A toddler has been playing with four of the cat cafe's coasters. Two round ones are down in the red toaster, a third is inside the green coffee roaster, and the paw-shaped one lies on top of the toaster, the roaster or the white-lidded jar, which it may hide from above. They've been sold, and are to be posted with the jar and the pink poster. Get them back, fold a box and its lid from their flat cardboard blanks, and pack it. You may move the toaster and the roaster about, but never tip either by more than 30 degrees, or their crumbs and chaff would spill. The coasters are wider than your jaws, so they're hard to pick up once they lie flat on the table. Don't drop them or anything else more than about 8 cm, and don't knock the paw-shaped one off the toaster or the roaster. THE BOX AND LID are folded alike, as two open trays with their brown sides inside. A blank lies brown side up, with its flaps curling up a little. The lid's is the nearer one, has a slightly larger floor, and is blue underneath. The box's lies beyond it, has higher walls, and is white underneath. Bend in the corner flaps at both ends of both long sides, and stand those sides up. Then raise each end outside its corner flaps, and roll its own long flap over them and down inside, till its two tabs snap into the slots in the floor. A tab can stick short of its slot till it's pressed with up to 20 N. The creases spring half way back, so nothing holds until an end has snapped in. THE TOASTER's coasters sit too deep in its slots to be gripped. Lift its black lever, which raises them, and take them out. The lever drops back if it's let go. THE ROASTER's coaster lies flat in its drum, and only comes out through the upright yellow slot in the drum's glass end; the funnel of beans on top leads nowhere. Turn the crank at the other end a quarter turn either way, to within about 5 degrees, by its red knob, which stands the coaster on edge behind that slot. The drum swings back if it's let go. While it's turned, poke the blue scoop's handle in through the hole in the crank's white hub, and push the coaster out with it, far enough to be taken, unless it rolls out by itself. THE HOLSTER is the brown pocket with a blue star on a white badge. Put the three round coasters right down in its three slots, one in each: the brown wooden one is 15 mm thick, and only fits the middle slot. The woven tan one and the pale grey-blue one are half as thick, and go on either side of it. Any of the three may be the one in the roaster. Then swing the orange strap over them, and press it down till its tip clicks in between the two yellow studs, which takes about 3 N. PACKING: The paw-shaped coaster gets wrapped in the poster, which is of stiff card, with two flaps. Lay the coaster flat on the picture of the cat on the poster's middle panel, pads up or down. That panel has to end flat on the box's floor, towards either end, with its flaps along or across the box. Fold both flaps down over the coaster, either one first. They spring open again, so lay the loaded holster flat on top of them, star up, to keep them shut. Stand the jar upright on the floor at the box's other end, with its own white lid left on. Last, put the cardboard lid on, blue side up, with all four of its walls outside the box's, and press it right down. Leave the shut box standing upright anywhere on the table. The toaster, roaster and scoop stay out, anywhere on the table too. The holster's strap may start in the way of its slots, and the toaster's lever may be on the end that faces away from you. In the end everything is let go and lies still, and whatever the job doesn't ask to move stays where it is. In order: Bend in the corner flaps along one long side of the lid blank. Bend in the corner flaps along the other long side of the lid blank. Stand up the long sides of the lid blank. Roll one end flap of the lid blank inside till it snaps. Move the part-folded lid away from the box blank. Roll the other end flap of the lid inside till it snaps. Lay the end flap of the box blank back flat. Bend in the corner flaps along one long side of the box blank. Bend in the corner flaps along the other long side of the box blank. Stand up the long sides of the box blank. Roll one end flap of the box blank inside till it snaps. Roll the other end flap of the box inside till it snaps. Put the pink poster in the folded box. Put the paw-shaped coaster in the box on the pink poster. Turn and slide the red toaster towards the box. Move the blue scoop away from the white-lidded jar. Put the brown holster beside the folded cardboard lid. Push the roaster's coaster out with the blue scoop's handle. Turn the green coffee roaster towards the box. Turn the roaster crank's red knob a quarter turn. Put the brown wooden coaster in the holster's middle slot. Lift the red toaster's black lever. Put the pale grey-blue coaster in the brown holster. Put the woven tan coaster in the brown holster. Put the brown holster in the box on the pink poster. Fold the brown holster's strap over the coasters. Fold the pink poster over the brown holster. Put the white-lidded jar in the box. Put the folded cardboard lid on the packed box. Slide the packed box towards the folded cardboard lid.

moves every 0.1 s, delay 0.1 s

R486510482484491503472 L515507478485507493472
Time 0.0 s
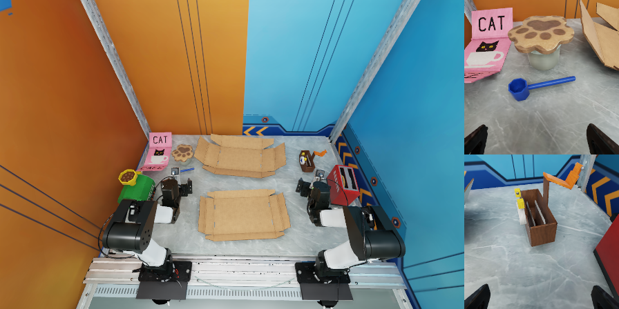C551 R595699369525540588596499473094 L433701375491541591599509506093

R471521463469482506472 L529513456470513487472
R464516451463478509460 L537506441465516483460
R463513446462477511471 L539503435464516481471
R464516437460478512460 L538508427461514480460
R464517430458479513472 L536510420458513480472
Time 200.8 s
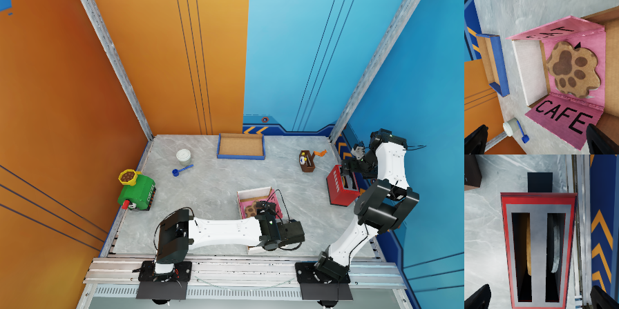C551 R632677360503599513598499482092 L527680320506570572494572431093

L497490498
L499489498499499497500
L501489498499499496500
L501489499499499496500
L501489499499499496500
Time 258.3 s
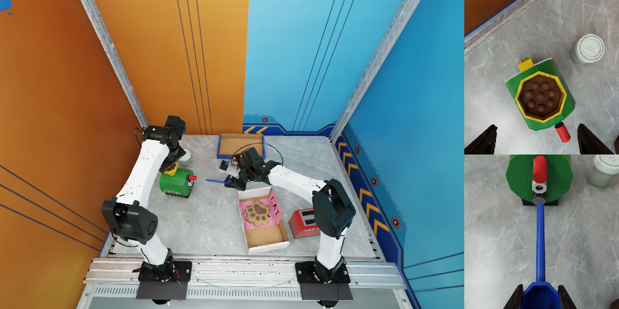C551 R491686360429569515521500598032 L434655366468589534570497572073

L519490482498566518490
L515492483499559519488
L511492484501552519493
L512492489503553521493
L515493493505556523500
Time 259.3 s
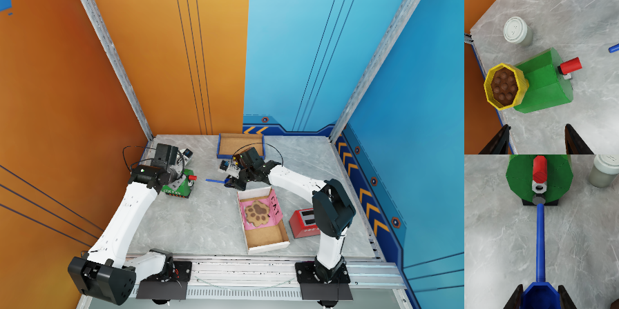C551 R491686360429569515521500598032 L442661354494580559573544448052

L535503526532568540500
L533515525531561537500
L529523524528553533500
L520517517519535523500
L512508510512521514500
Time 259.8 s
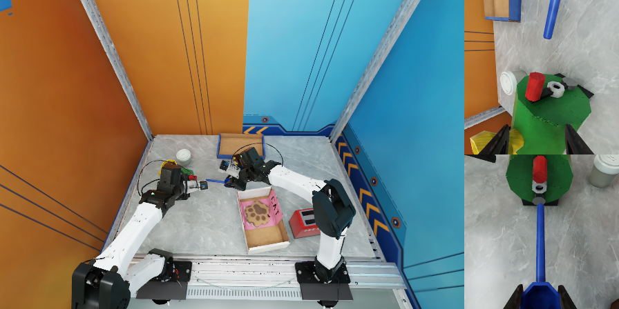C551 R491686360429569515521500598032 L449680357512570570502571429052

L509491510510512506500
L507487507508507502500
L507488505506505500500
L506490503504504500500
L505491502503503499500
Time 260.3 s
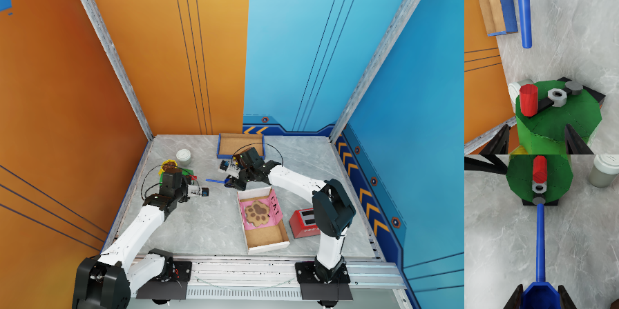C551 R491686360429569515521500598032 L450682359514566573488575435052

L505492501503503499500
L505492501503503499500
L505491501503503499500
L505492501503503499500
L505491501503503498500
L505492501503503498500
L505491501503502498500
L505492501503502499500
L505492501503502499500
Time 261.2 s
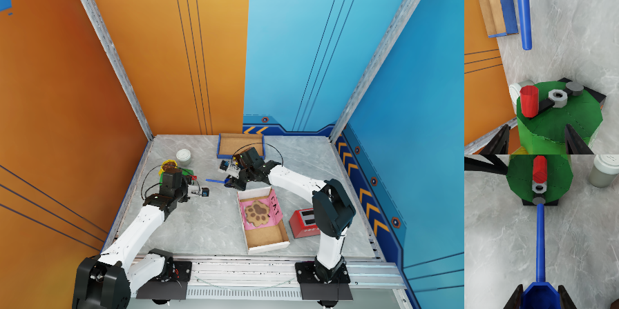C551 R491686360429569515521500598032 L450682359515566573487575435052

L504491502503502499500
L508497508503502499500
L511502513503503499500
L511501512503503499500
L508500513504502498500
L507496513505501498500
L507496514505501498500
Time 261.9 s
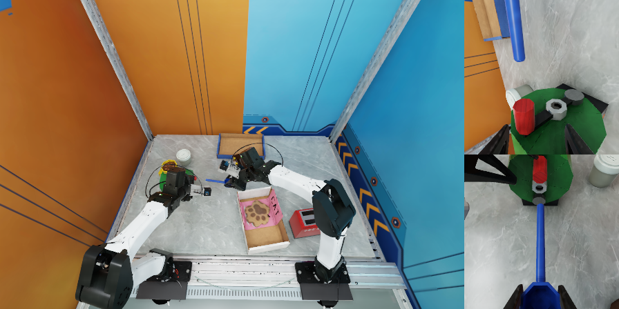C551 R491686360429569515521500598032 L452686362515567572486574434052

L506495510504501498500
L505494509504501498500
L505494509504501498500
L505496510504501498500
L505497510504501499500
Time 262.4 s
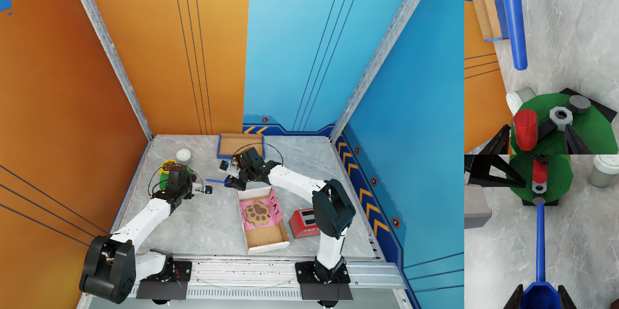C551 R491686360429569515521500598032 L453688365516567573486574435052

L505496509504501498500
L505494507504501498500
L504492505504501499500
L504491504503501499500
L504492503503501499500
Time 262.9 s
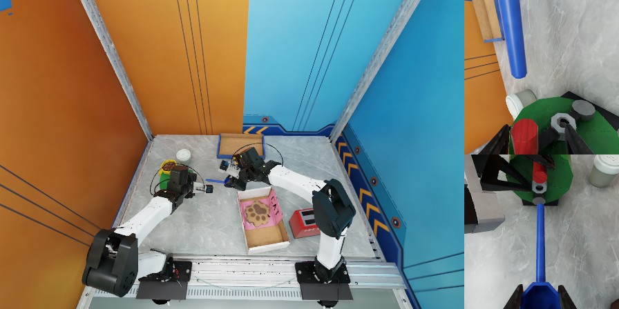C551 R491686360429569515521500598032 L453689367516566573486575435052

L504492503503501499500
L504491503503501499500
L504491503503501499500
L504492503503501499500
L503492503503501499500
L504492502503501499500
L504491502503501499500
L503492502503501499500
L503492502503501499500
L503492502503501499460
L503492502503501499460
L503493501502501499468
L503496499500501499480
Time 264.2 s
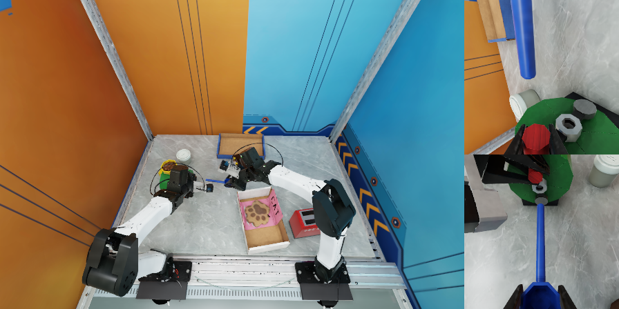C551 R491686360429569515521500598032 L454688368516565575486576437021

L503496499500501499481
L503496499500501499481
L503496499
L503496499
L503496499
L502496499
L502496500
L503496500
L503496501
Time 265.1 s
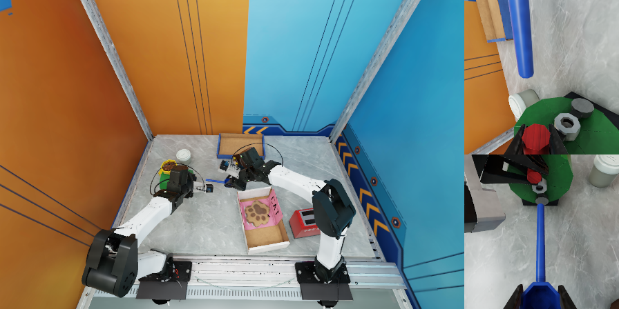C551 R491686360429569515521500598032 L454688367516565574486576437021

L503496501
L503495501
L503496501
L503496501
L503496501
L503496501
R494506501501500501490 L501498491
R490512502501501501490 L499501481499501500490
R487517502 L498502478500501499490
R487521502500502501490 L498500480502501499490
R486524501 L498498487505500499490
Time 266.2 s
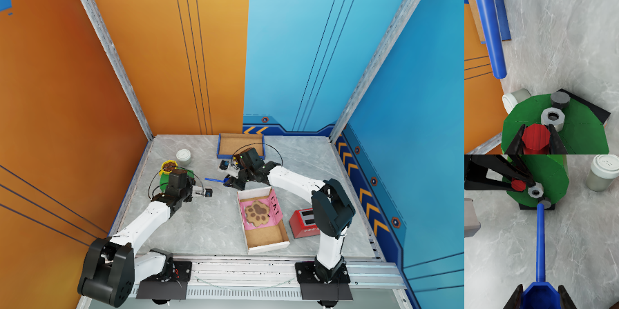C551 R490686361427567517521498598032 L453690361517567572485574434021

R487525500 L497498492506499498490
R486522502500502500490 L496500494506498498490
R486520502 L495501497506497498490
R486519503 L496503499505497498490
R485519503 L496506500505497498490
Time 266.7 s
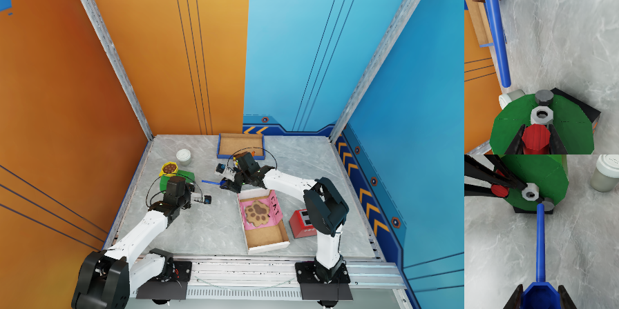C551 R486691361426566517522499598032 L453692356518566573484575436021

R485518503 L496509501504497498490
R484515504 L496514500503497499490
R484511505 L496520500501497499490
R484506506 L496526498498497500490
R486504506 L495529496496498500490
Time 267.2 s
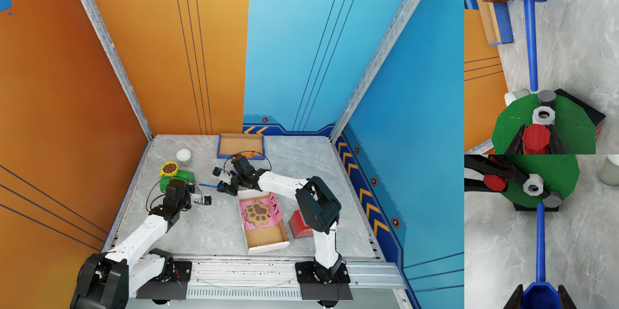C551 R482697360427567516522500598032 L453692357519560578486580442021

R488503506 L495527496495498501490
R487504506 L495520496496498501490
R486506506500502500490 L497508499
R485506505 L496503499
R485506505 L496503499
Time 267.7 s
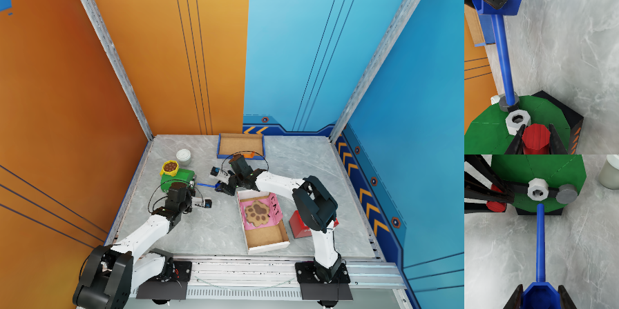C551 R480698361427566517522500598032 L453699355518564574485577437021

R485505505501501500490 L496503500
R487504505 L496504499
R490503504 L496504499
R493504504 L496504499
R493503504 L496504499
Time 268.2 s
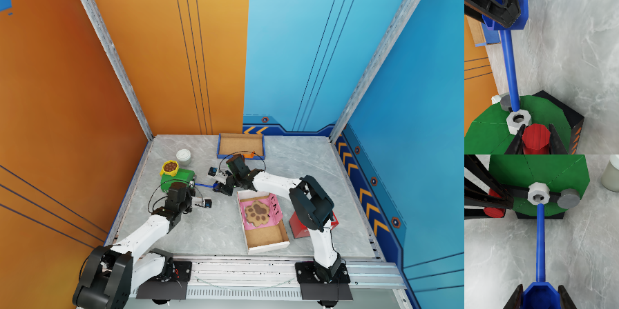C551 R477698361427566516522500598032 L453698355518564575485577438021

R493503504 L496504499
R493503504 L496504499
R493503504 L496504499
R493503504 L496503500
R494503503 L496502500
R497502502 L497502500
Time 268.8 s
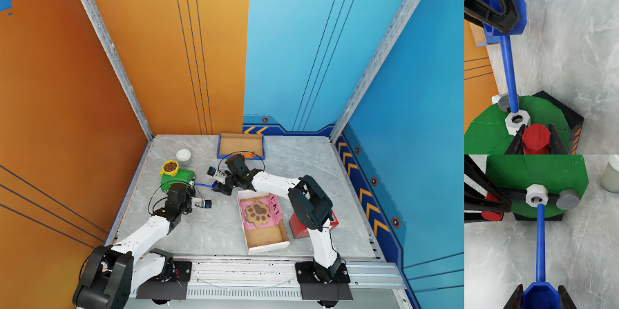C551 R476699362427566517523500597032 L453699355519563575486578439021

R499501502 L497502499
L497502500
L496502500
L496502500
L497502500
L497502499
L497502499
R500499497 L496504500
R499498495 L496506500
R499497494 L496507500
R500498494 L497506500
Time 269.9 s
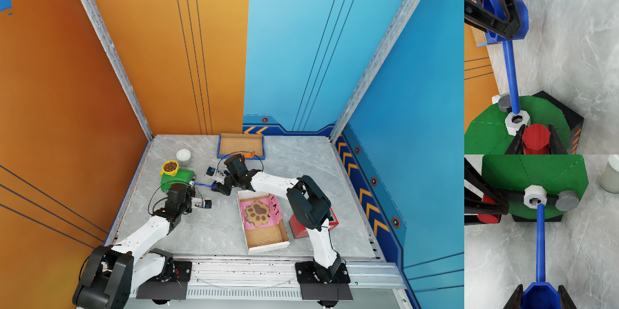C551 R475699362427566518523499597032 L453699355519563576486578439021

R501498495 L497505500
R502498496 L497505500
R502498496 L497505500
R502498496 L497505500
R502498496 L497505500
R502498496 L497505500
R503498497 L497505500
R503498497 L497504500
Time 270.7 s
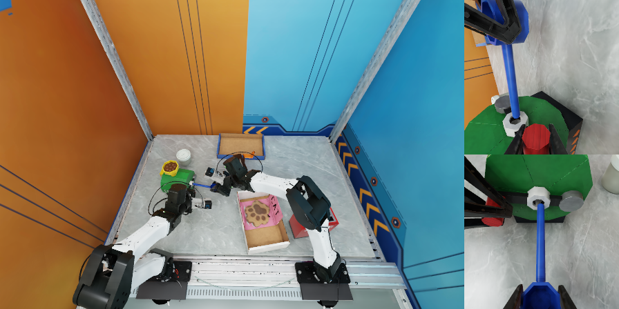C551 R475699362427566518523499597032 L453700355519563575486578439021

R503498497 L497503500
R503498497 L497503500
R502497497 L498502500
R502496498 L498501500
R501494499
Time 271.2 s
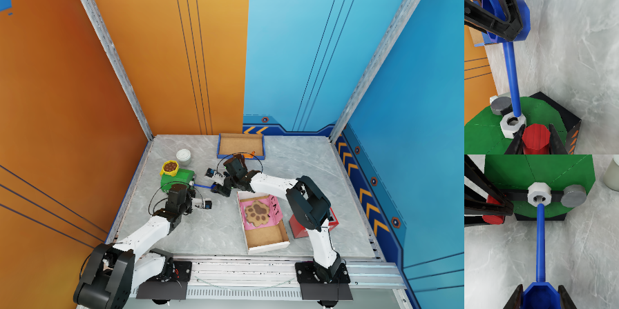C551 R475700361428567517523500597032 L453700355519563575486577438021

R501494499
R501494499
R501494499
R501494499
R501495499
R501495499
R501496499
R501498499
R501498499
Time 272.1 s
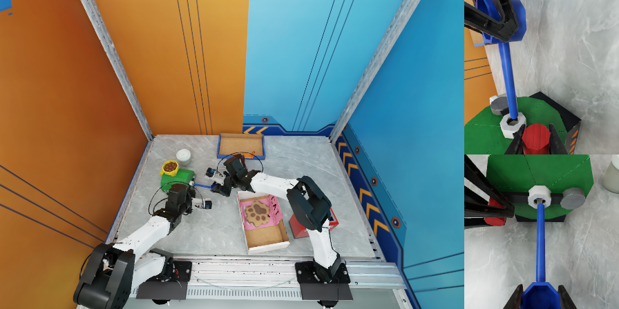C551 R475699361427566518523499597032 L453700355519563575486577438021

R501498499
R501497499
R501496499
R501497499
R501498499
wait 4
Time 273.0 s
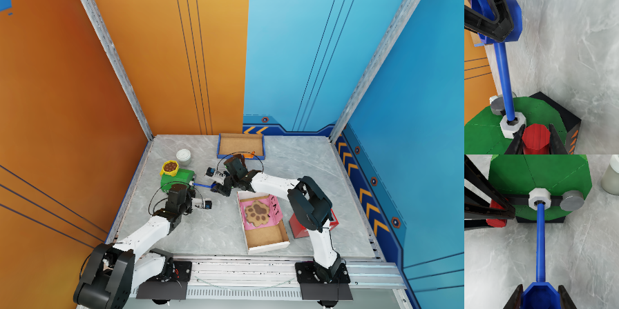C551 R475698361427566518523499597032 L453700355519563575486577438021

hold
R501501499
hold
hold
hold
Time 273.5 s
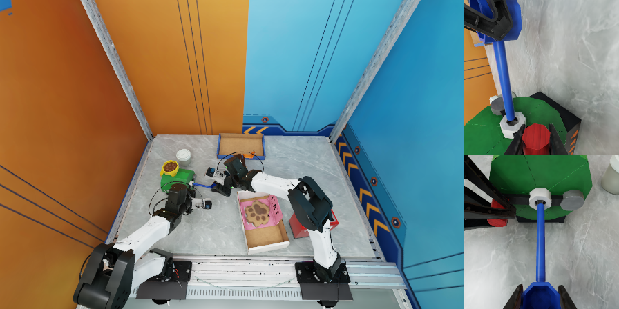C551 R475698361427566518523499597032 L453700355519563575486577438021

hold
R498500500
R495499500
R493499501
R491499502
R489498504
R487498506
R487501507
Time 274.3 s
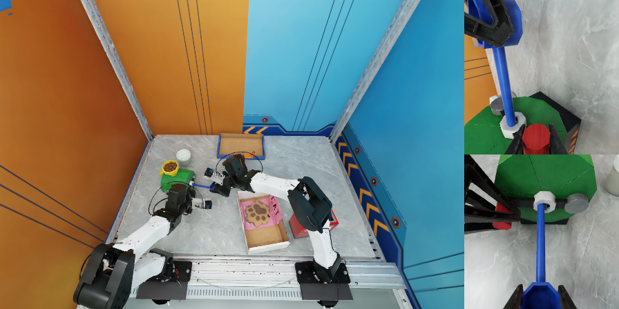C551 R474697360428567517523499597032 L453700355518563575486577438021

R486503507
R486505507
R488506507
R489506507 L503500500
R489506507 L503499500
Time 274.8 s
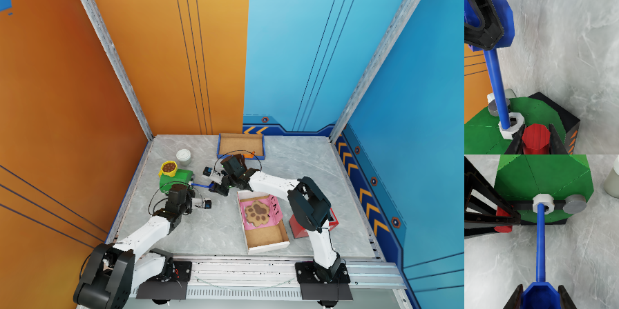C551 R473696360428568517523500597032 L452701355517564575487577437021

R489506507 L503499500
R489506507 L502499500
R489506507 L502499500
R489506507 L502499500
R491506506 L503499500
R493503504 L505499500500504500490
R497500502 L505499500500504500490
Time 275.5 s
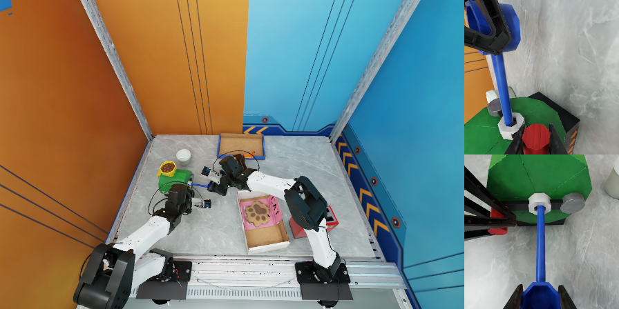C551 R471698361428567517523500597032 L451701355515564575488577437021

R501499502 L505499500500504500490
R502500503 L505499500500504500490
R502500502 L505499500500504500490
R502500502 L505499500500504500490
R502500502 L505499500500504500490
R502500503 L505498500500504500490
R502500502 L505498501501504500490
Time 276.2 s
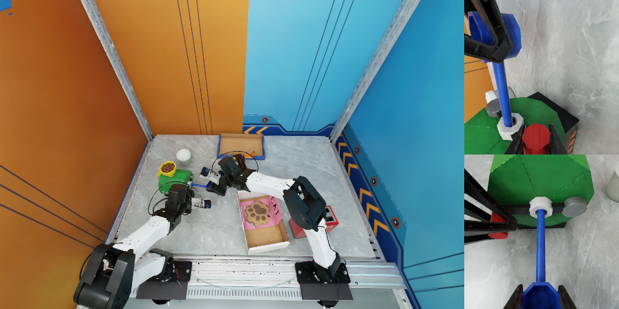C551 R470698361427566517523499597032 L451701355515565575488576437021

R502500502 L505498501501503500490
R502500502 L505498501501503500490
R499500503 L505497501501503500490
R496500503 L504497502
R493500503 L504497502
R492499503 L504497502
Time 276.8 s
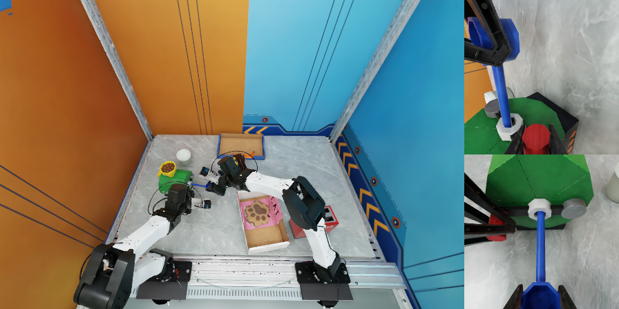C551 R469698362427566518523499597032 L451701355516565574488576436021

R492499503 L504497502502503500490
R493499503 L504497502502503500490
R493499503 L504497502502502500490
R493499503 L504497502
R493499503 L504497502
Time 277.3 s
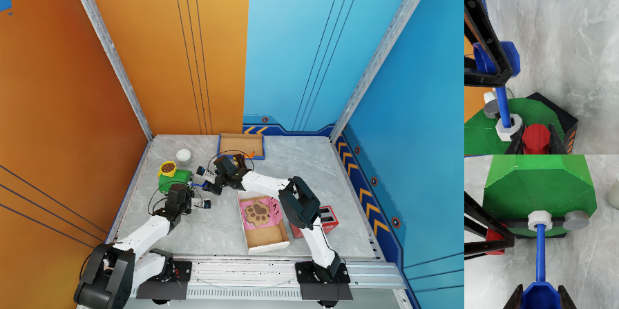C551 R465698363427566518522499597032 L451701355516565574487576436021

R493499503 L503497502
R493499502 L503497502
R492499502 L503497502
R492499502 L503497502
R492499503 L503497502
